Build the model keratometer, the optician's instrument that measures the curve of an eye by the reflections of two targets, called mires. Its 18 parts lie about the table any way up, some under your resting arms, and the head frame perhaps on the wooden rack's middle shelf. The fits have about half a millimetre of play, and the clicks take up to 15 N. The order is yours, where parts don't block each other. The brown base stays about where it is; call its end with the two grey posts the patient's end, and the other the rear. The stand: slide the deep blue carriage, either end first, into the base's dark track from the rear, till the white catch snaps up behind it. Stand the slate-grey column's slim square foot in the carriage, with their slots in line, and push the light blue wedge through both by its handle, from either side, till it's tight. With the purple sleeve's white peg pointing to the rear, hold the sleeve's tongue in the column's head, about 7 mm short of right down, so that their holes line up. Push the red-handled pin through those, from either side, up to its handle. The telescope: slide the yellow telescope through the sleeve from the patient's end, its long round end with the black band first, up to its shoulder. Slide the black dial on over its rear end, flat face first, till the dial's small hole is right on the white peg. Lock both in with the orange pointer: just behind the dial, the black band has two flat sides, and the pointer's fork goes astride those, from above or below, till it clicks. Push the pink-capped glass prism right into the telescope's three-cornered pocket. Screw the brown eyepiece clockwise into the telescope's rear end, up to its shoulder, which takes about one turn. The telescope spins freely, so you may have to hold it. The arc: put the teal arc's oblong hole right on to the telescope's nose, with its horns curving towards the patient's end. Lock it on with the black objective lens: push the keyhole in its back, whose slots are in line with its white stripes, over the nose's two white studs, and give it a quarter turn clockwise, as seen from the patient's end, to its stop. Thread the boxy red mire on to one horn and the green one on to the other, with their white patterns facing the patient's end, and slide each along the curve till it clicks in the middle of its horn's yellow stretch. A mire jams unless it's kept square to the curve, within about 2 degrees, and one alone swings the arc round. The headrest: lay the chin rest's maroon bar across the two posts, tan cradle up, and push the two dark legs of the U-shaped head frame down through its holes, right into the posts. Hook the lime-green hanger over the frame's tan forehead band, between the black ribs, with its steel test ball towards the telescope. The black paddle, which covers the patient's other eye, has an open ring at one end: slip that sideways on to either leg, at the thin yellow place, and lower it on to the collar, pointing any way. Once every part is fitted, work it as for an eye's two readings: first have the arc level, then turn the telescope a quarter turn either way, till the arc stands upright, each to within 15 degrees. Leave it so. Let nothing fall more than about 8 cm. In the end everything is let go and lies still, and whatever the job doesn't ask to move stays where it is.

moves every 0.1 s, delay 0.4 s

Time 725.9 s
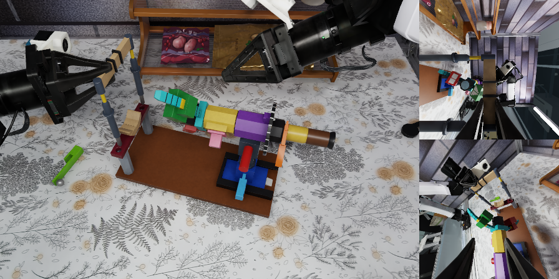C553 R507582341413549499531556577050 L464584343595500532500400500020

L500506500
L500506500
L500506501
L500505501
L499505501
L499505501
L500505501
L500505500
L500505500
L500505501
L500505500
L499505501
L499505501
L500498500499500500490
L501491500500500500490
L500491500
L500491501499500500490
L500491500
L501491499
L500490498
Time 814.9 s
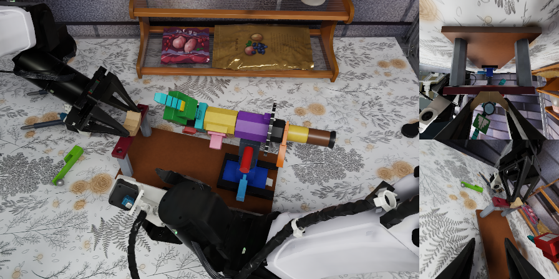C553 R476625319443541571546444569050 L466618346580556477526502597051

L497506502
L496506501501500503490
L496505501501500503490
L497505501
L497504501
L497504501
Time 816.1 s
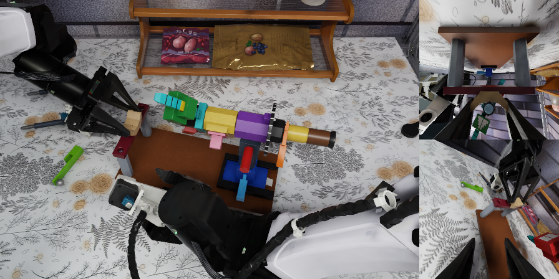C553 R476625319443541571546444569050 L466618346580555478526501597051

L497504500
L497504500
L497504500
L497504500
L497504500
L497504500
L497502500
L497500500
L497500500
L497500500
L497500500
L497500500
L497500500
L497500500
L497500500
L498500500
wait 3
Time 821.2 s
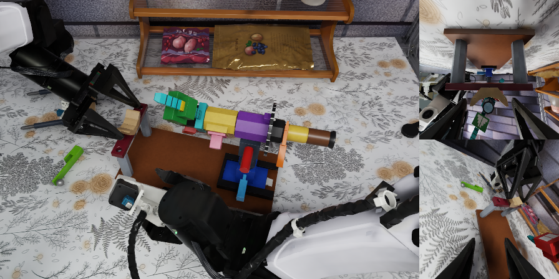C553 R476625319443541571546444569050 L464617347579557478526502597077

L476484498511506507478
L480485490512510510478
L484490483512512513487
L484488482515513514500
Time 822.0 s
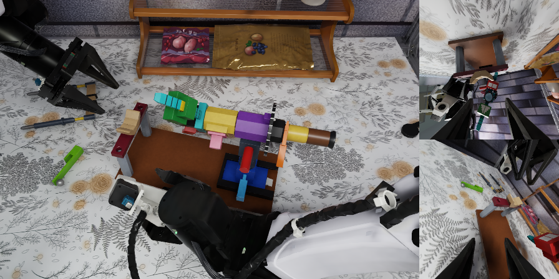C553 R476625319443541571546444569050 L456608352574566485534484593056

L484512508524513517500
L483512513526513517500
L482512518528512518500
L482512521528512518500
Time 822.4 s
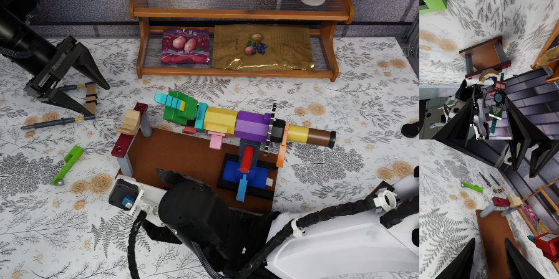C553 R476625319443541571546444569050 L453606348564576487547475585055

L482513523528512518500
L481512526529512519500
L481512527529511519500
L480511529529511520500
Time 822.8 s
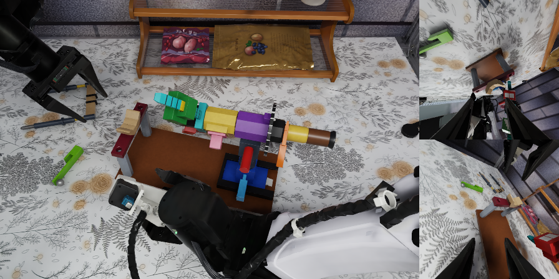C553 R476625319443541571546444569050 L450611349554584492559469575055

L480509531529510520500
L480507533530510521500
L480505533530510521500
L481503533530509521500
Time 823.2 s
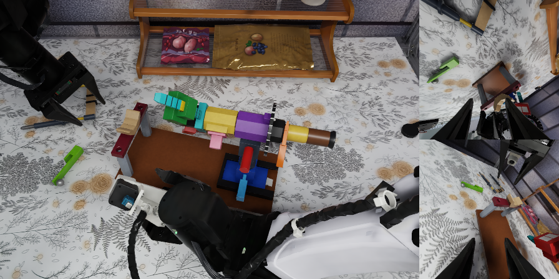C553 R476625319443541571546444569050 L446618352539592504573466559055

L481500533530509521500
L481498534530508522500
L482494533531508522500
L483491533531507522500
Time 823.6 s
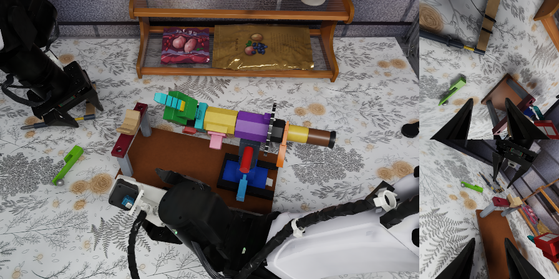C553 R476625319443541571546444569050 L442624355527595515583469547055

L484489532531507522500
L485486533532506522500
L487487533527504518500
L489485532523502513500
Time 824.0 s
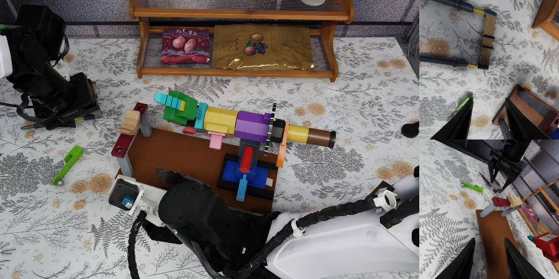C553 R476625319443541571546444569050 L439631359512594531593479531055

L491484532519500509500
L492489526516499506500
L493495520512499505500
L494501517510499505500
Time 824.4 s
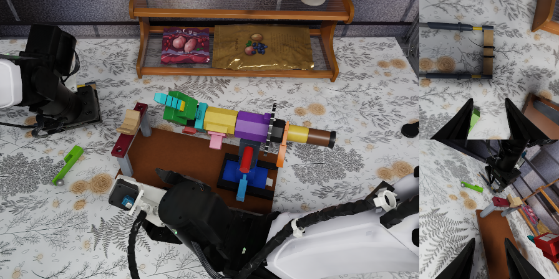C553 R476625319443541571546444569050 L436634362500589546598490519055

L494503516509498505500
L494501515509498505500
L494498513508498504500
L494495512508498503500
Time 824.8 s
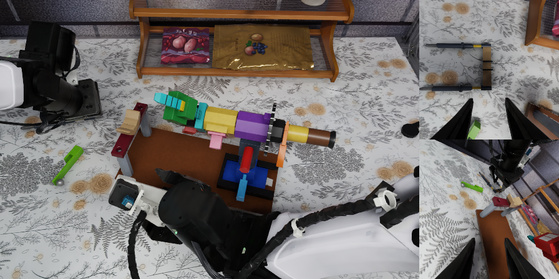C553 R476625319443541571546444569050 L436632367498585553598492517055

L495494511508498503500
L494494511508498503500
L494494510508498503500
L495495509507498503500
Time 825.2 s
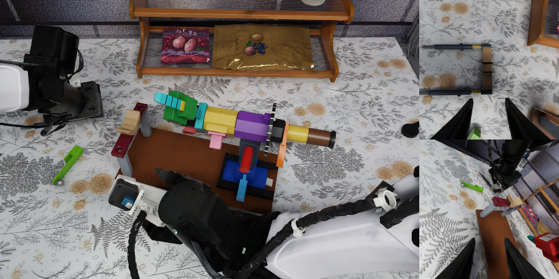C553 R476625319443541571546444569050 L436635368497584554598493516055

L497494508506499502500
L499494507504499501500
L500495504
L501497502
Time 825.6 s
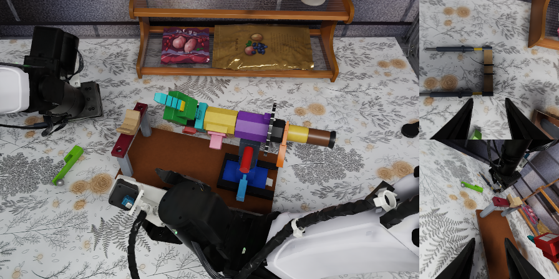C553 R476625319443541571546444569050 L435635369495583556598495517055

L501498501
hold
hold
hold
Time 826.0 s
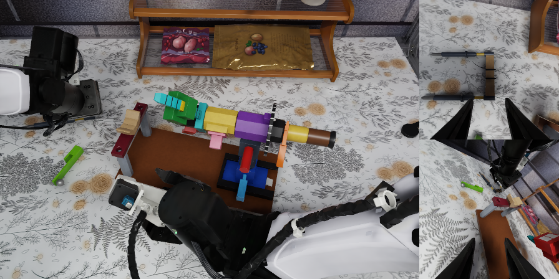C553 R476625319443541571546444569050 L434634371493580559598496518055

hold
hold
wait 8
L501507506501501499500
L501513512501501498500
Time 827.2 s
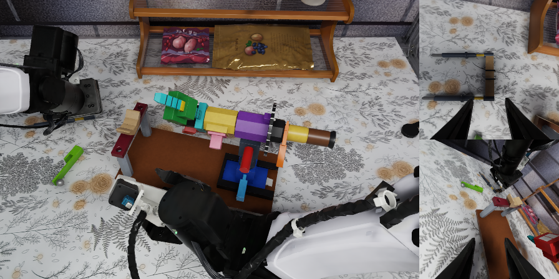C553 R476625319443541571546444569050 L434633371493580559598496518055

L501514514
L501515514
L500512512
L499509513
L498509512502501499500
L498508511
L497508510501500499500
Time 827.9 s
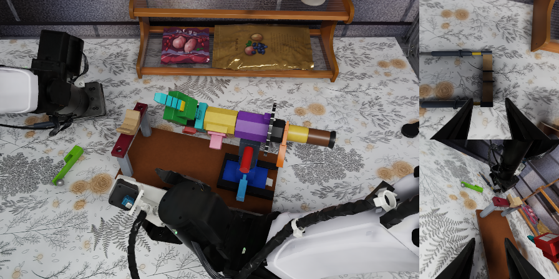C553 R476625319443541571546444569050 L435638373494581558598495517055

L497508509
L496509508
L496507507
L496505505
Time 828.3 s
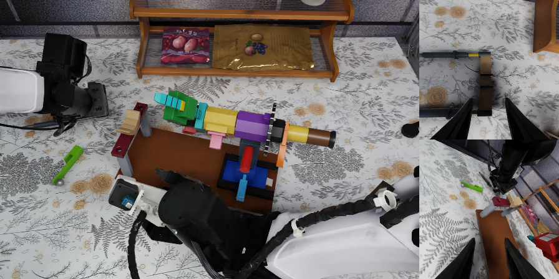C553 R476625319443541571546444569050 L435641375495581558598495517055

L497502505
L497501505
L497501504
L497502504
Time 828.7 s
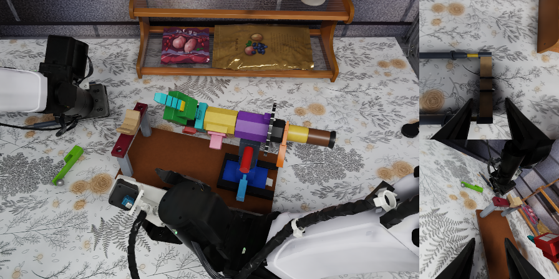C553 R476625319443541571546444569050 L435643377494581558598495517055

L497502503
L498502502
L499501501500500500460
L500501500500500500460
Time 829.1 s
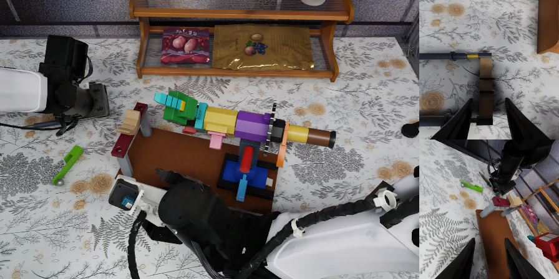C553 R476625319443541571546444569050 L435643377495581558598494517055

L500500500499500500463
L500500499499500500481
L500500499499500500481
L500501499499500501482
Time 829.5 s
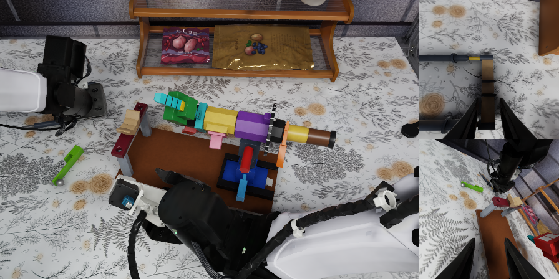C553 R476625319443541571546444569050 L434643378495581559598494517028

hold
hold
hold
hold
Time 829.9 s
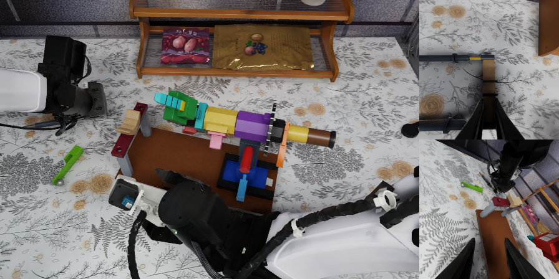C553 R476625319443541571546444569050 L434643378495581559598494517019

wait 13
L499489499
L499478499
L500462499
L500446499
L508430502507500493490
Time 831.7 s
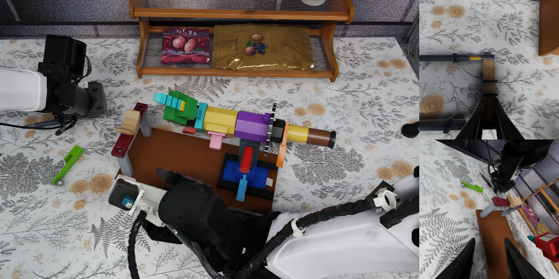C553 R476625319443541571546444569050 L434643378495581558598494517019

L515420505512500486490
L522426505514499479490
L525436503514499475490
L526445501513499472490
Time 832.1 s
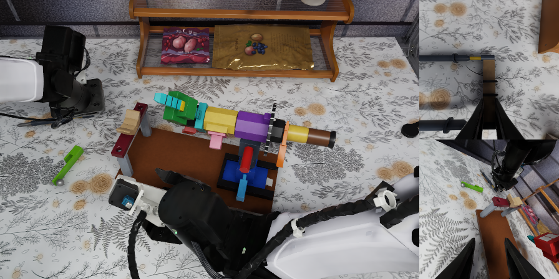C553 R476625319443541571546444569050 L434638377494584554598496517019

L526446500512500470490
L524445499512500469490
L524445498512500469490
L524446495512501468490
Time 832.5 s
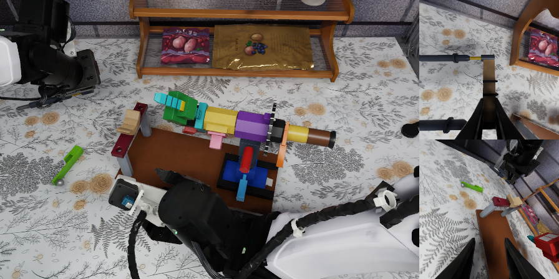C553 R476625319443541571546444569050 L438622378504579561597482517019

L524446493512502468490
L523445491511503468490
L522442490511504468490
L522441487510506467490
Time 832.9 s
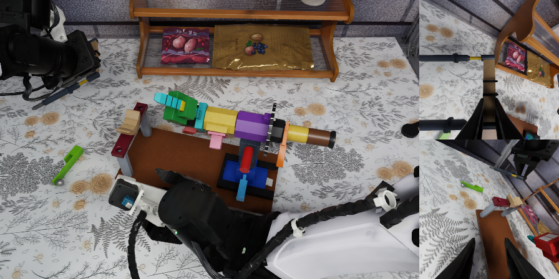C553 R476625319443541571546444569050 L444612377521572566589457518019

L521442484509507467490
L521442481508508468490
L521443478508510469490
L520444475508511470490
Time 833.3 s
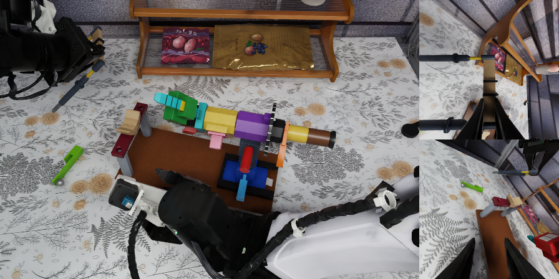C553 R476625319443541571546444569050 L450601374541560569571432517019

L519445472508513470490
L517448470507514472490
L517449468507515474490
L514455471508514480490
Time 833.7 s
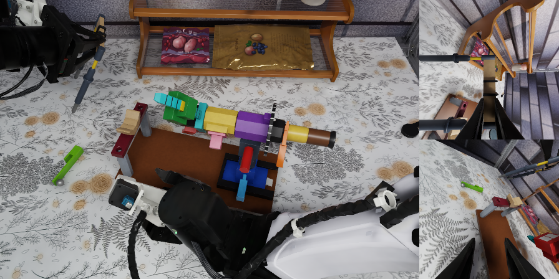C553 R476625319443541571546444569050 L454591369558546568549414515019

L512462475508512485490
L509467479509510489490
L507471481508509491490
L506473481508508492490
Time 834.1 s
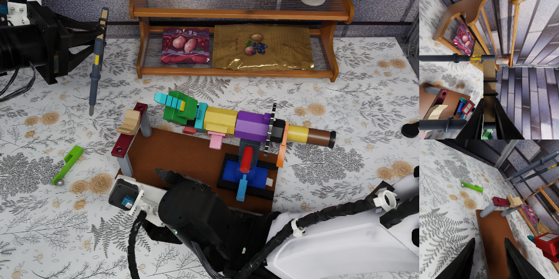C553 R476625319443541571546444569050 L457583363572530562528405514019

L505474482509508492490
L505476484509507494490
L504477487509506496490
L503478489509505497490
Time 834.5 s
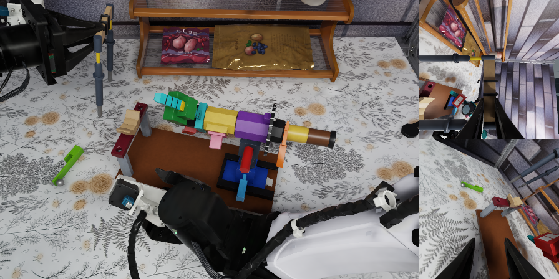C553 R476625319443541571546444569050 L459579359578523558518403513019

L502479489509504498490
L502479490509504498490
L502480490509503499490
L502482491508503499490
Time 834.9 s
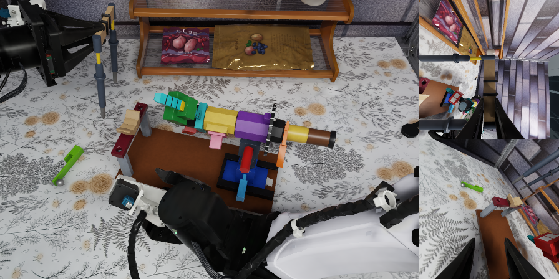C553 R476625319443541571546444569050 L460578358581519555514402513019

L502488494506502499490
L501495498503501499490
hold
L499502501
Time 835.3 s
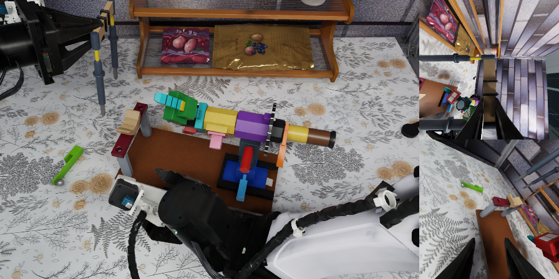C553 R476625319443541571546444569050 L460575356582516555514401509019

L499502501
L499502501
L500502501
L500502501
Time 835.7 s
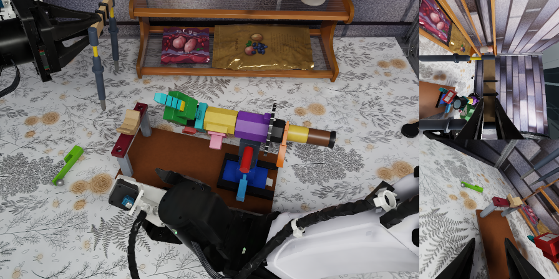C553 R476625319443541571546444569050 L461572355583513554513401504019

L500502501
L500502501
L500502501
L500502501
L501500494499503498490
L503497487499506495490
L504495480500509493490
L505491476501510492490
L505488475503511493490
L505486476504511493490
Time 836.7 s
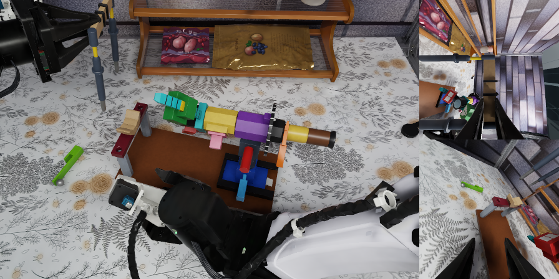C553 R476625319443541571546444569050 L460573355584513553512401505019

L505489479505510495490
L504492481504509496490
L504494484505507497490
L502494486505506498490
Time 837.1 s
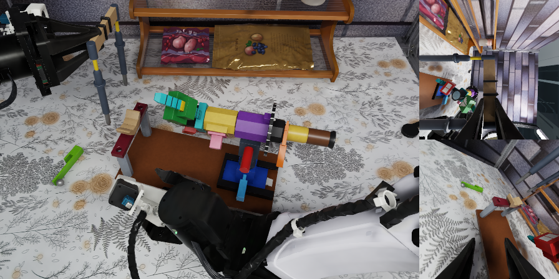C553 R476625319443541571546444569050 L461574350588509548506400508019

L502496488505505498490
L501496489504504499490
L501498491504503499490
L501499493504503499490
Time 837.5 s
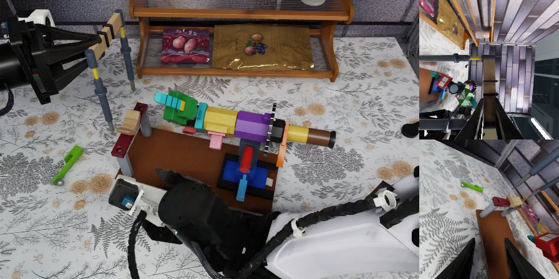C553 R476625319443541571546444569050 L462574345592503540501400506019

L501500494504502499490
L501501496503502500490
L500503498
L500505499
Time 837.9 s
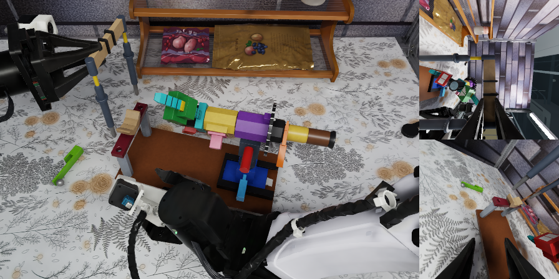C553 R476625319443541571546444569050 L463575342593501537500400504019

L500508499
L500510500
L500510501
L500510502
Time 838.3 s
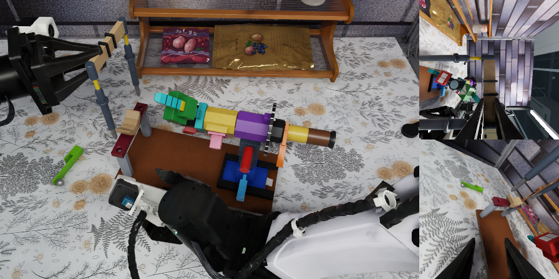C553 R476625319443541571546444569050 L463575341593500536499400502019

L500509502
L500509502
L500509501
L500509501
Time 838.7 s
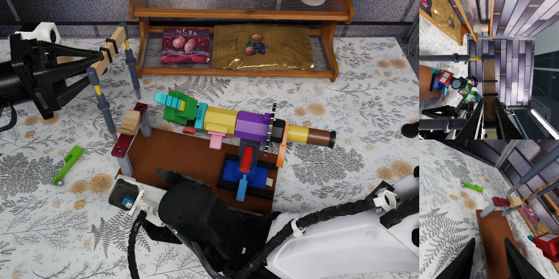C553 R476625319443541571546444569050 L463578341593500536499400501019

L500507501
L500505502
L500503502
L500503501
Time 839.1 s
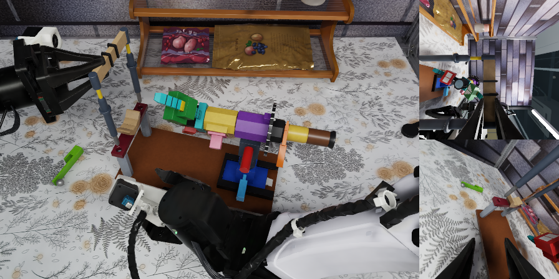C553 R476625319443541571546444569050 L463580341593500536499400501019

L500503501
L500503501
L500503501
L500502501
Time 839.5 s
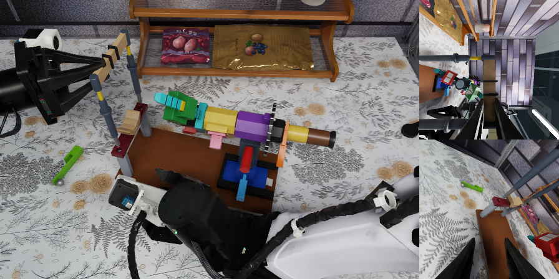C553 R476625319443541571546444569050 L463580341593500536499400501019

hold
hold
hold
hold
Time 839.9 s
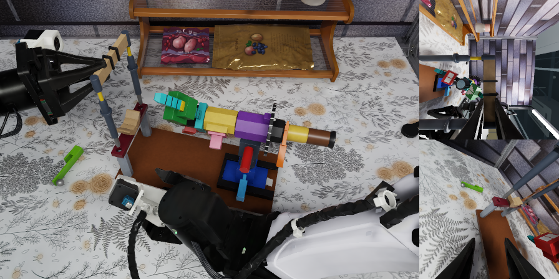C553 R476625319443541571546444569050 L463581341594500535499400501019

hold
hold
hold
L499502501
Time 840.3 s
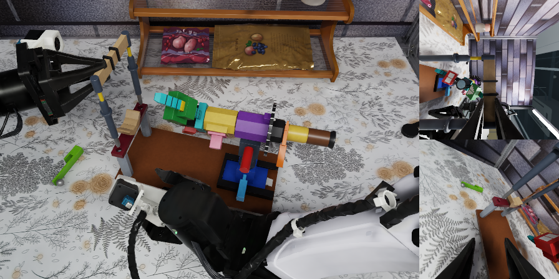C553 R476625319443541571546444569050 L463581341594500535500400501019

L497504502
L497505502
L498505501
L500504499
L500504499
L500503499
L500503499
L500502499
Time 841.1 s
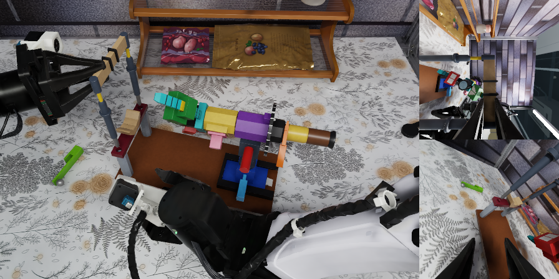C553 R476625319443541571546444569050 L462583342594500535500400501019

hold
hold
hold
hold
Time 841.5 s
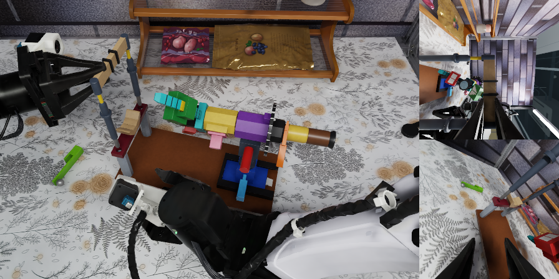C553 R476625319443541571546444569050 L462583342594500535500400501019

hold
hold
hold
hold
hold
